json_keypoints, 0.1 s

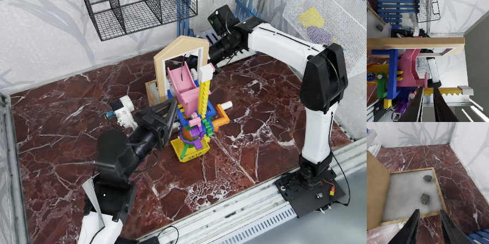R 424 -68 197, 16 78 -60, 99 -16 5, 39. L 223 67 348, 53 -85 2, -2 1 100, 19. Camera -105 181 857, 47 -21 -86, -40 -92 0
{"right": {"points": [404.8, -161.5, 269.2, 394.6, -63.1, 195.2, 452.5, -72.3, 198.2]}, "left": {"points": [159.8, 168.8, 345.5, 222.6, 67.0, 367.1, 223.3, 66.6, 328.1]}}

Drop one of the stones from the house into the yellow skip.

{"right": {"points": [402.5, -158.0, 270.6, 386.8, -58.3, 199.2, 445.5, -67.0, 198.9]}, "left": {"points": [159.8, 168.8, 345.7, 222.6, 66.9, 367.2, 223.3, 66.6, 327.7]}}
